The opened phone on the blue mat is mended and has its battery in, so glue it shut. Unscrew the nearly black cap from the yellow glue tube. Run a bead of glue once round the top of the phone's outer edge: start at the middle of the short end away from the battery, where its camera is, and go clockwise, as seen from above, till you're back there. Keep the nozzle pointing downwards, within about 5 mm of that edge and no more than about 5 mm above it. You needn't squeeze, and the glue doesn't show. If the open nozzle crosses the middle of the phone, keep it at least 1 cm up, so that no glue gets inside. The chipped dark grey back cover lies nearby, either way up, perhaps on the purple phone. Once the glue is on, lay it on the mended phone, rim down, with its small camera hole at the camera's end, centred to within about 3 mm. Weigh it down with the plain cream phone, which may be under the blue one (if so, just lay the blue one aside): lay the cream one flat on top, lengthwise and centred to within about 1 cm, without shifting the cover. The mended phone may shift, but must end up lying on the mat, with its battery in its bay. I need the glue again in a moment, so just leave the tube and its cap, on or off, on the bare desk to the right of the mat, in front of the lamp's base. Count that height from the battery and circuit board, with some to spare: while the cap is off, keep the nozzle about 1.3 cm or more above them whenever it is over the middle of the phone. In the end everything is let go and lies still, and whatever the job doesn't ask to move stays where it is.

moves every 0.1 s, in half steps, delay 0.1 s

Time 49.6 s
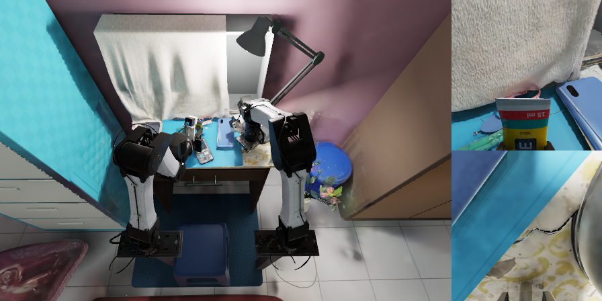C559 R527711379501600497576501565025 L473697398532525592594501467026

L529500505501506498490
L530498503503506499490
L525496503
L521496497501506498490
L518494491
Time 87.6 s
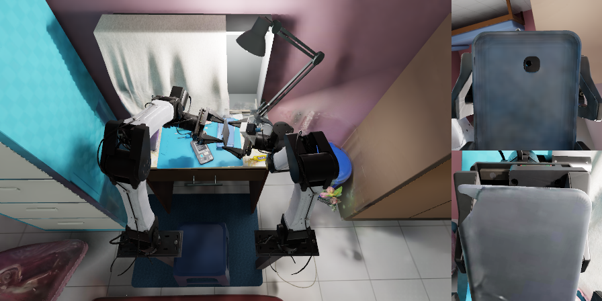C559 R499673373403500523522476595093 L499665370596524485521476595070

L502494501
L502494501
L500494500
L500494500
L500494500
L500494500
L502494501
L502494501
L500494500
L500494500
L500494500
L500494500
L500494500
R500500500499500502460 L502494501501500498490
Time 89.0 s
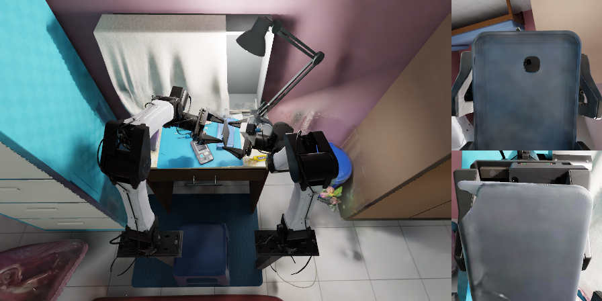C559 R499673373403500523522476595093 L499665370596524485521476595070

R500500500499500502460 L502494501
R500500500497500501460 L500494500
R502500501497500501460 L500494500
R502498501497500501460 L500494500
R502500501497500501460 L500494500
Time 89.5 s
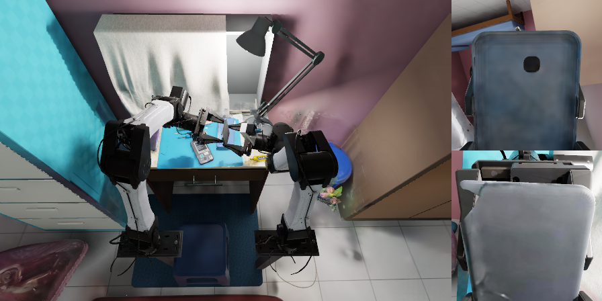C559 R499673373403500522522476595070 L499665370596524485521476595070

R500500500 L500494500
L502494501
L502494501501500498525
L502494501501500498525
L500494500499500497517
L500494500
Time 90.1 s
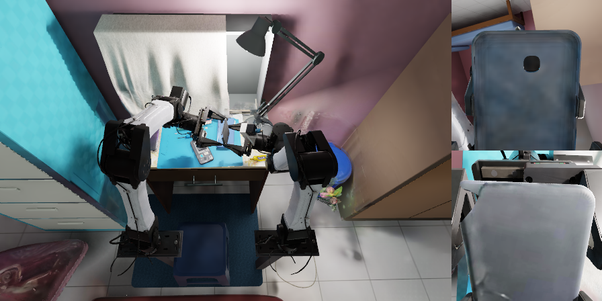C559 R499673373403500522522476594070 L499665370596524485521476595093

L500494500
L501494498
R510500498498502499490 L486492502
R520500496 L473488505
R514502493490508489490 L455486501504502502500
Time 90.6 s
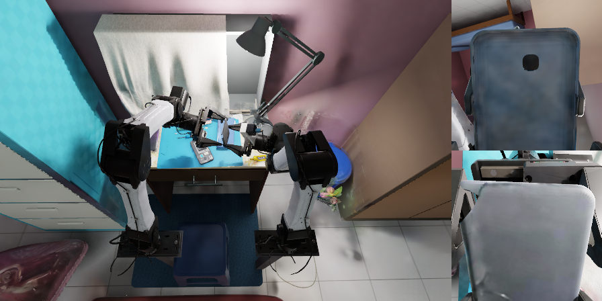C559 R499673373403500522522477595070 L499665370596524485521476595094

R509502495483514481490 L437488497507502508500
R495500496477520474490 L435496478516508518500
R487514498471524468490 L440508463523512531500
R480534499462526464490 L444516451528516538500
R481538502458528462490 L443516448533518542500
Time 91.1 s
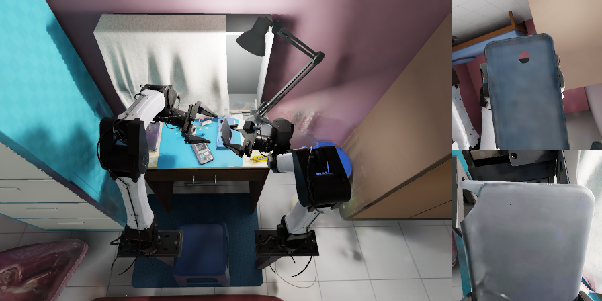C559 R500673372406513532530485594070 L489664371594532485525469592094

R487528505461530461490 L437506450538518545500
R488522506463532460490 L436504449540518546500
R491518505466532459490 L434510448538518547500
R492516503465532461490 L433518450535518548500
R495512502465534461490 L431520454532518549500
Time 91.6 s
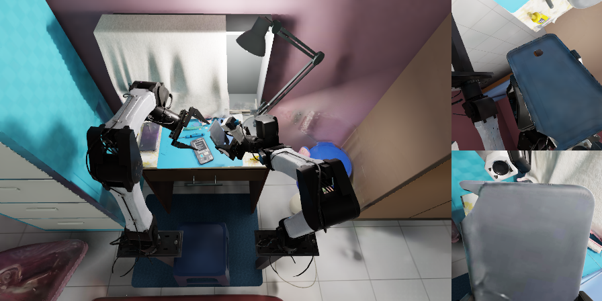C559 R495678371417539539542498591070 L481664365583554486541457580094

R495508502464534463490 L430520456534518549500
R496504500464534463490 L428518457534518549500
R497504501464534463490 L428518457534520549500
R498516499462534464490 L426516460533520551500
R498528495460534463490 L425518462532520553500
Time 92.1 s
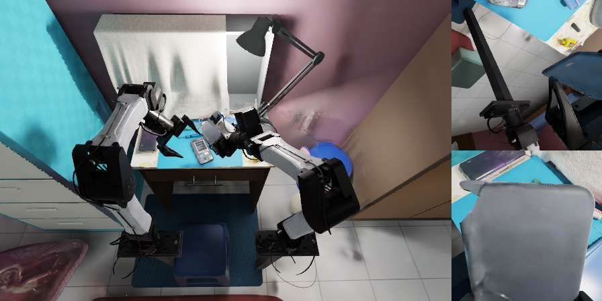C559 R491680372438566541559505580070 L470666356563577491563456563094

R499536488460534463490 L425518462530520552500
R497534488463534462490 L424518464532520553500
R497530488463534462490 L425516466531522555500
R496528489464534463490 L426516469531522555500
R497526488464534463490 L425514471529522556500
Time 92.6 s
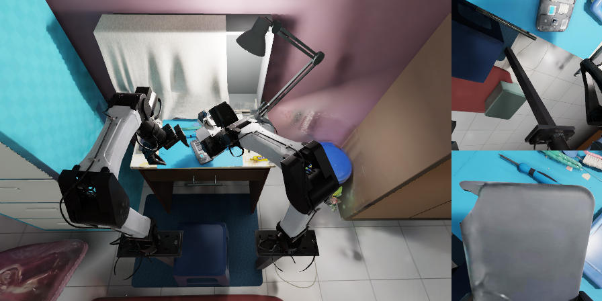C559 R488687370460585534573508568070 L459668349541591498579465550094

R499528484463534462490 L423514470528520558500
R501528480463534462490 L423514472528520558500
R503524479464532465490 L425512475526520557500
R511516477472524471490 L438508486521514545500
R514516476477518478490 L447504495518510537500
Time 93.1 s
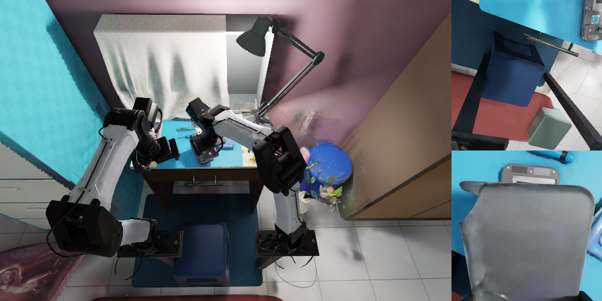C559 R482694370485597518587504550070 L448670341512599509594486532094

R516516476482514482490 L456504499517506530500
R508516484485510484490 L461504499514506527500
R503512488488508488490 L467500500513506524500
R503508490491504491490 L474498503511504519500
R504504491495502493490 L480500504511502514500
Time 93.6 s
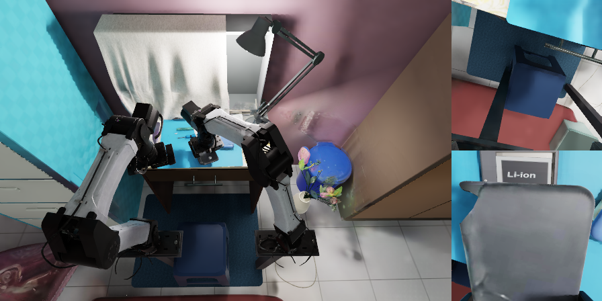C559 R483699368495599510591500542070 L443671339500599513596496526094

R505506494 L482500505508500511500
R504508495 L483498503508500511500
R503508495 L485498504509500509500
R504506491 L485498504509500509500
R504504491 L487498505507498508500
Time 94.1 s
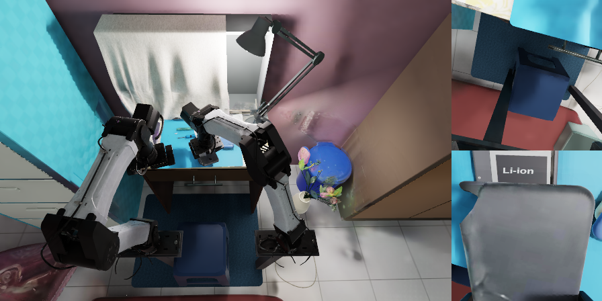C559 R483701368496600509591500541070 L443671339498599514597498525094

R506504492 L487498505507498508500
R506504492 L487498505507498508500
R506504492 L487498505507498508500
R506504492 L487500505507498508500
R506504492 L487500505507498508500
R506502492 L488500503505498507500
R506502492 L489498504505498507500
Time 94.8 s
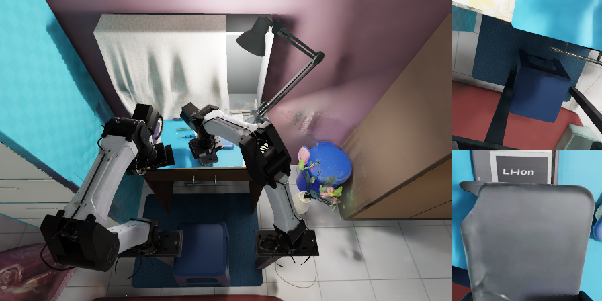C559 R483701368496600509591500541070 L442671339497599515597499525094

R505500494 L489498504506500505500
R505500494 L492498503506500505500
R504500495 L492498503506500505500
R504498495 L492500503505500504500
R504498495 L492500503505498504500
R503498495 L492500503505498504500
R502498496 L492500503505498504500
R502498496 L492500503505498504500
R504498497 L492500503505498504500
R504498497 L492500503505500504500
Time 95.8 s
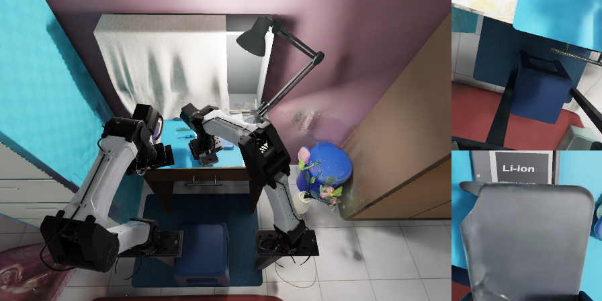C559 R483701368497600509591499541070 L442671339496599516597499525094

R502498496 L495498502
R504498497 L496498503
R504498497 L497500501
R504498497
R504498497
R504498497
R496510505
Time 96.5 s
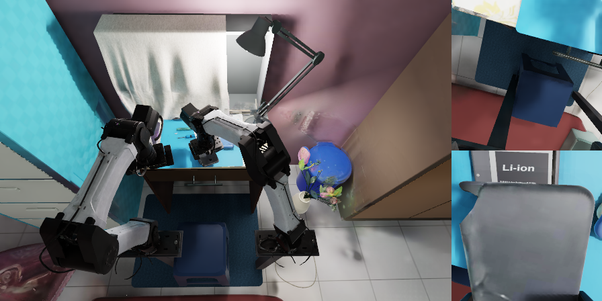C559 R483701367497600509591499541070 L441671340495598517597500526094

R489518515500496500490
R488518516
R483514523
R478504527505496504490
R476500533505496507490
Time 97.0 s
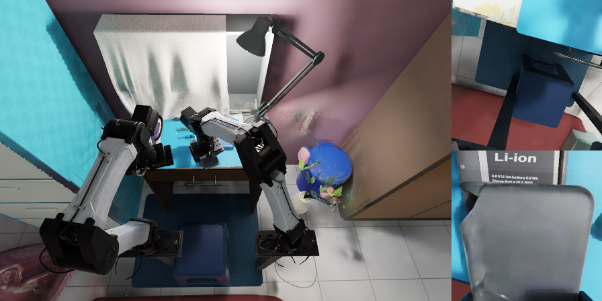C559 R484706367500600505591498542070 L441671340495598518597501526094

R477502529505496507490
R481502526504498506490
R479502525504498506490
R478502527505498507490
R483500523504498506490
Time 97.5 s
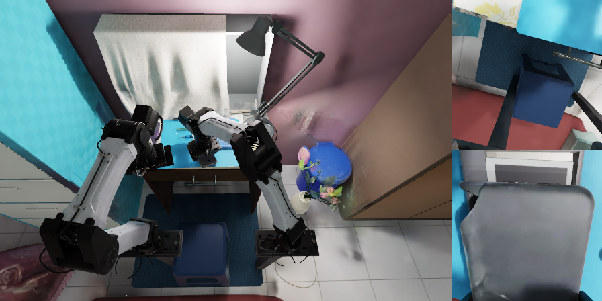C559 R481708370500600506590498543070 L441671340495598518597501525094

R486496520504498506490
R486492520504498506490
R488490516504498506490
R488490516504498506490
R490492515504498506490
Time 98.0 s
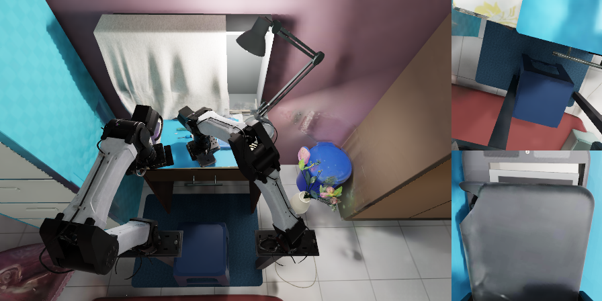C559 R480709371500600506590498543070 L441671340495598518597501525094

R490492515504498506490
R490492515504500506490
R490492515504500506490
R490492515504500506490
R490492515504500506490
R490492515504500506490
R490492515504500506490
R491492514505500504490
R493494510
R494496504
R496498503
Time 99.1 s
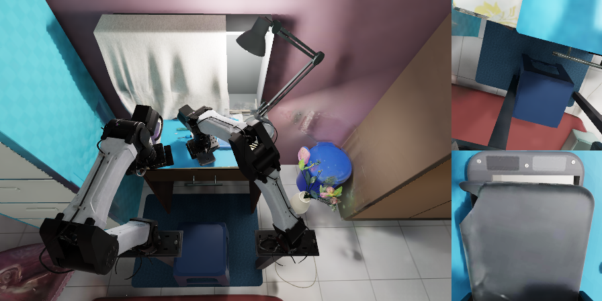C559 R480708372498600507590498543070 L441671340495598518597501525094

R496498503
R496498503
R497498501
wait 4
R496500503
R497500507
R495504511
R495506515
R499508511
R502510510496502498490
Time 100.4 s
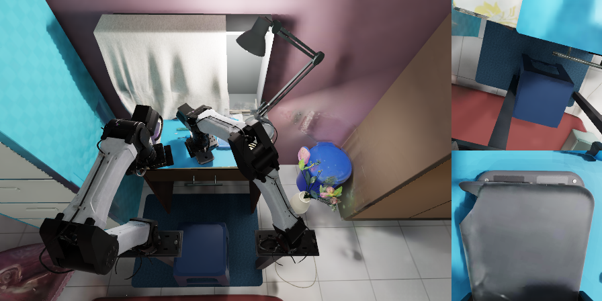C559 R478709374497600509590499544070 L441671340495598518597501525094

R504510506
R503512504
R505512498
R504508495
R504506497
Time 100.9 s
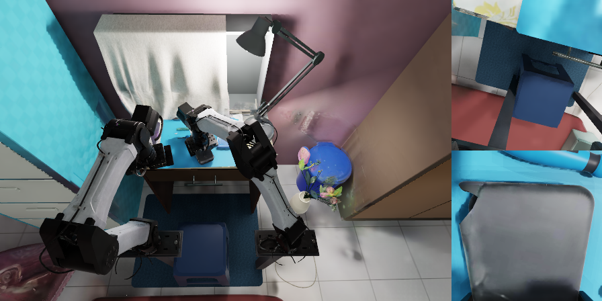C559 R478710376497600509590499543070 L441671340495598518597501525094

R504506495
R504506497
R504506495
R504506495
R504506495
R504506495
R504506495
R504506495
R504506495
R504506495
R504506495
R504506495
R504504495
R504504497
R504502497
R504502497
R504502497
R504502497
R504502497
R504502497
hold
R502502496
R502502496
R502502496498500499521
R502502496498500499521
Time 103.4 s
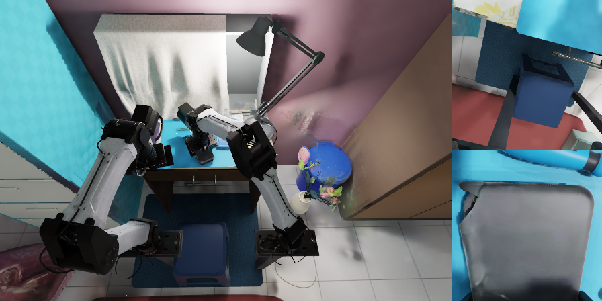C559 R478710376498600508590499543070 L441671340495598518597501525094

R502502496498500499519
hold
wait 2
R501484498 L482500500
R500466500 L464500501
R499444502 L438500499
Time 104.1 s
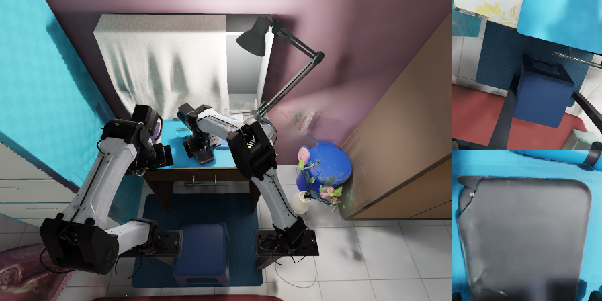C559 R479710376499600507590498543089 L440671340494598518597501526094

R496428505 L425500500
R499426502 L425500500501506498500
R513430506502506501500 L426500502501510498500
R525432512502512501500 L425500504501514498500
R532432517504516502500 L426500507501514498500
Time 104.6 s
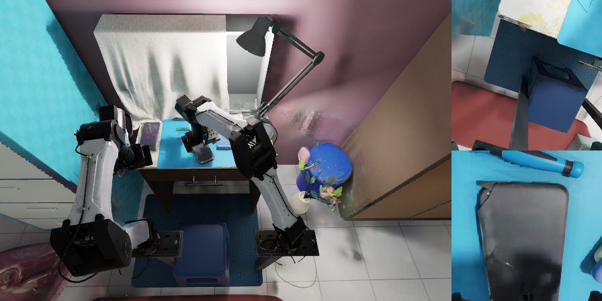C559 R479702377499600507591498542089 L423671338493598517595502531094

R544432532507526503500 L441498512502514496500
R555434542511534505500 L455492516504514497500
R555436542513536506500 L466488519507514499500
R559430548514538507500 L480488519507510499500
R557422552517540506500 L492490516505508498500
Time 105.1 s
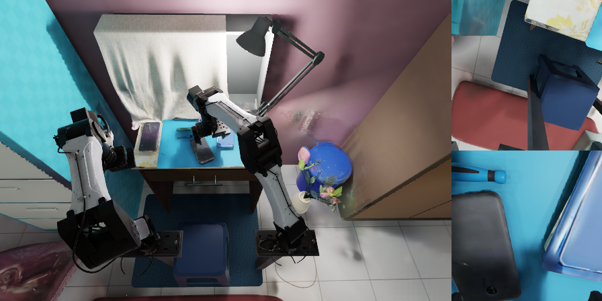C559 R488698382501600505596498529089 L412672337494599514596502529094

R551420551519538507500 L497490516505506498500
R548432547518534504500 L497490516506502496500
R544448539516530503500 L498490514506502496500
R535456532514526502500 L498490514505500498500
R528460529514522502500 L498490514
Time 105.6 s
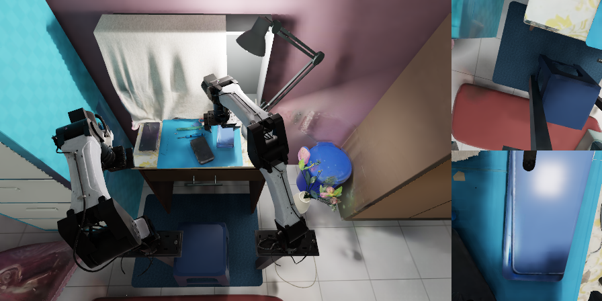C559 R499693391501600509600499507089 L412672337495599515597501525094

R516468523514516502500 L498490514
R507474519514510502500 L498490514
R501480516513508502500 L498490514
R500486513513506502500 L498492513
R502492514511506501500 L500496509
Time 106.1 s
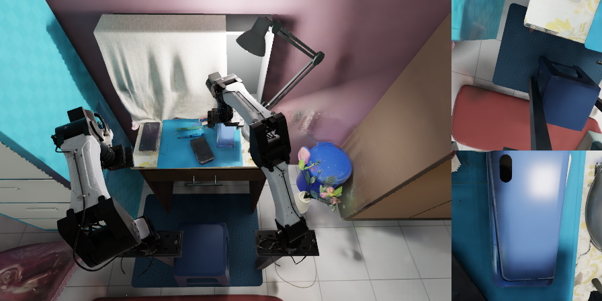C559 R501693393501600510600499501089 L411671338494599516597501525094

R503496512511506501500 L500498504
R502490514511506501500
R503486512511506501500
R503480512511504501500
R503482512511504501500
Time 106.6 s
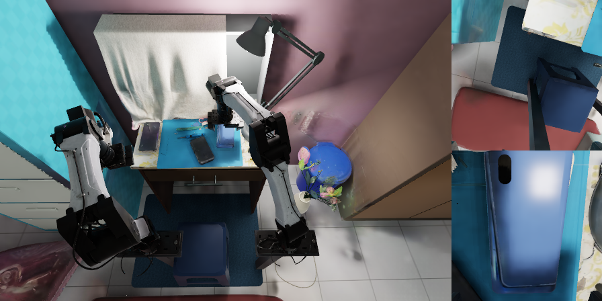C559 R501695393501600510600499501089 L412671339495598517597500525094

R504482511511504501500
R504480511509504500500
R504478511511504501500
R504476511511504501500
R502476510511504501500
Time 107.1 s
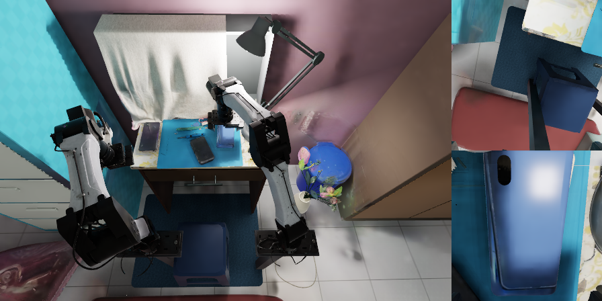C559 R501696393501599510600499501089 L411671339495598517597500525094

R504476511511504501500
R504476511511504501500
R504476511511504501500
R503476508509504500500
R503476508509504500500
R503476508509504500500
R503476508509504500500
R501476507509504500500
R501476507509504500500
R501476507508504502500
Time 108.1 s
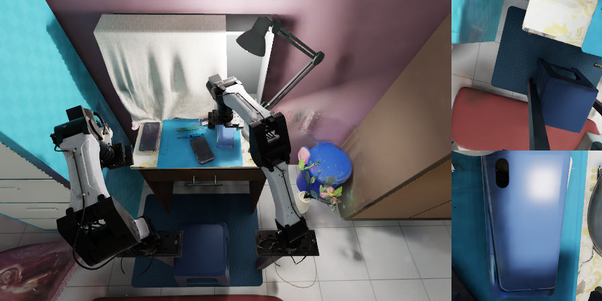C559 R502696394501599511600498500089 L411671339495598517597500525094

R499476506508504502500
R499476506508504502500
R499476506508504502500
R499476506508504502500
R499476506508502502500
R499476506508502502500
R499480506508502502500
R498482504506500501500
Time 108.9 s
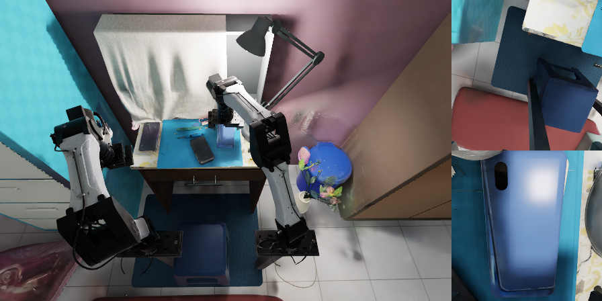C559 R502695394502599512600499499089 L411671339495598517597500525094

R498486504
R499486502
R499486502
R499500506
R499512511504502500500
R499532517
R497544521
R499552521
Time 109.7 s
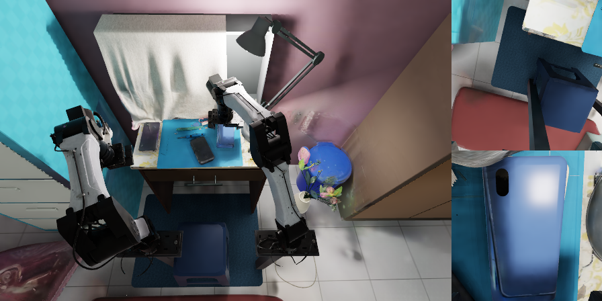C559 R502696395501599514600499499089 L411671339495598517597500525094

R500548518
R501556512
R501556507
R502556505496502498500
R502554505
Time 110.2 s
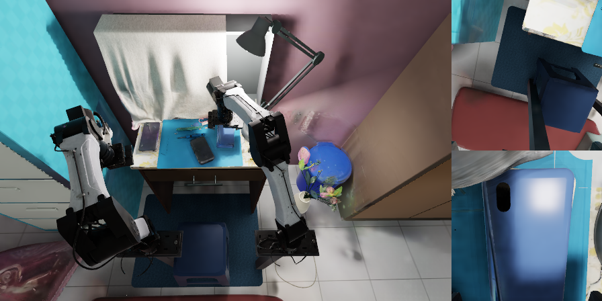C559 R501699397500599516600500498089 L411671339495598517597500525094

R503552504
R501550503
R502546501
R502544501
R502544501
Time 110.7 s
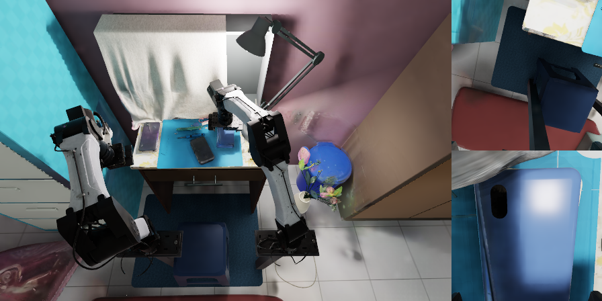C559 R501703398500599517600500498089 L411671339495598517597500525094

R502542501495502497500
R503538499495502497500
R504536497495500497500
R503532499
R503530499495500497500
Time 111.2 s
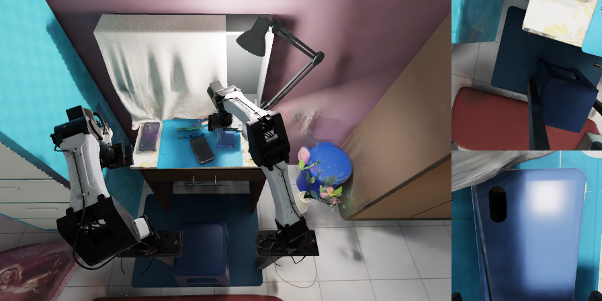C559 R501705398500599517600500497089 L411671339495598517597500525094

R503530499495500497500
R501530498495500497500
R501528498
R501528498
R501528498
R501528498
R501528498
R501524498
R500516500
R500514500
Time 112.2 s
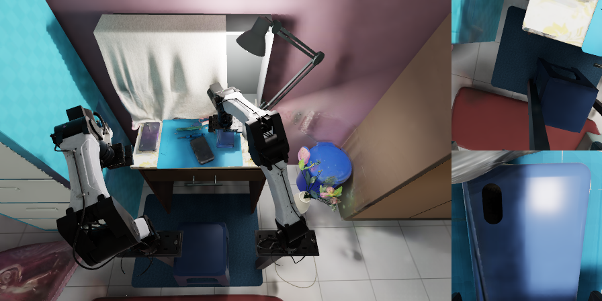C559 R501707398501599515600500497089 L411671339495598517597500525094

R500514500
R500514500
R500514500
R500514500
R500514500
R500510500
R499504502
hold
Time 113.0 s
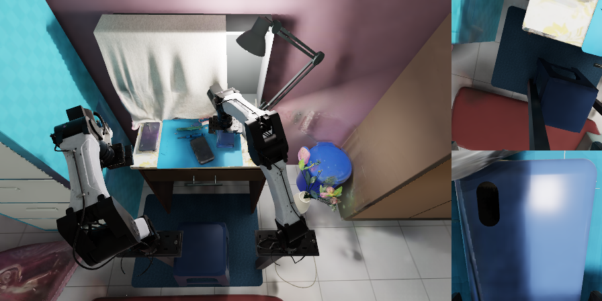C559 R501709398501599514600499497089 L411671339495598517597500525094

hold
R499500502500500500460
R499500502500500500460
R499500502500500500460
R499500502500500500460
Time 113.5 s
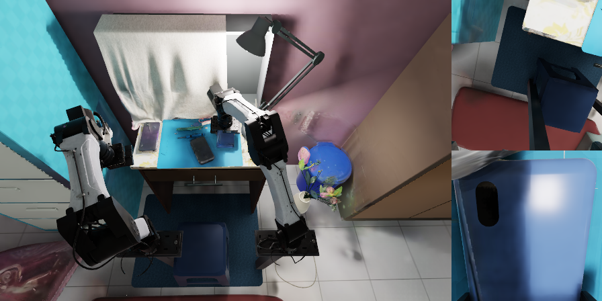C559 R502709398501599514600499497074 L411671339495598517597500525094

R499500502500500500460
hold
hold
hold
hold
R501492494
